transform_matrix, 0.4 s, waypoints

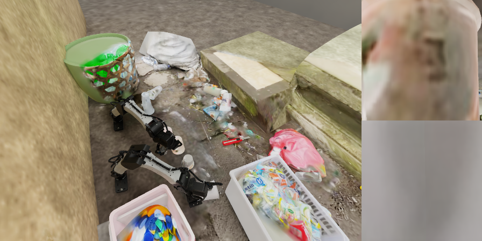R 404 -461 31, 32 -2 -95, -5 -100 1, 94. L 384 -146 119, 66 17 -73, -35 93 -10, 65. Camera 251 -718 1034, 17 62 -77, 96 -27 0
right matrix: 0.946 -0.049 0.320 0.404 -0.044 -0.999 -0.021 -0.461 0.321 0.005 -0.947 0.031; gripper: 0.094
left matrix: -0.662 -0.354 0.661 0.384 -0.328 0.929 0.170 -0.146 -0.674 -0.105 -0.731 0.119; gripper: 0.065

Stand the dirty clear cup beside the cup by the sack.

right matrix: 0.945 -0.048 0.324 0.404 -0.042 -0.999 -0.026 -0.461 0.325 0.011 -0.946 0.031
left matrix: -0.650 -0.349 0.676 0.381 -0.265 0.937 0.228 -0.143 -0.712 -0.031 -0.701 0.104; gripper: 0.063
